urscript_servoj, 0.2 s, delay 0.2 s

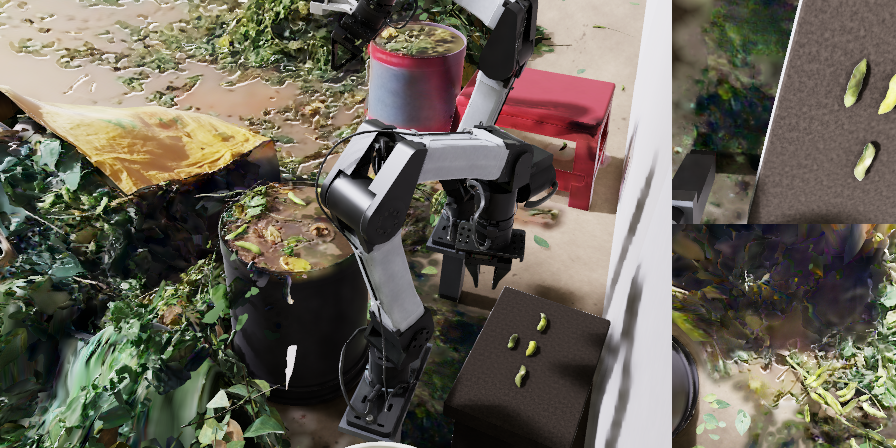R joints -12 76 96 -83 -5 -11, 273 -274 504, 47 0 -88, 0 -100 0, 94. L joints -121 72 54 -69 0 -38, -102 56 309, -2 -4 -100, -99 -13 3, 24. Camera -196 923 1048, 30 -74 -60, -93 -38 0
servoj([-0.2104, 1.3251, 1.6825, -1.4475, -0.0947, -0.1979]) # right
rq_move(0) # right
servoj([-2.1038, 1.2516, 0.9353, -1.2060, 0.0017, -0.6715]) # left
rq_move(190) # left

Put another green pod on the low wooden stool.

servoj([-1.4024, 1.2937, 1.1803, -1.4696, 0.0014, -0.2662]) # left
rq_move(189) # left
